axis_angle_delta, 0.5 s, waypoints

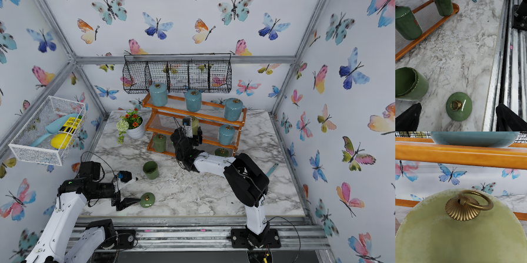R 442 -33 203, 97 -16 -19, -15 -99 6, 78. L 156 192 151, 25 -77 -59, -95 -31 1, 88. Camera -122 -59 872, 63 -1 -78, -1 -100 0

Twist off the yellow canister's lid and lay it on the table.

right position: -9.5 0.7 3.1; rotation: 0.06 -0.14 0.99 23.0; gripper: 3.7
left position: 0.0 0.0 0.0; rotation: 0.28 -0.89 -0.34 0.1; gripper: 8.9
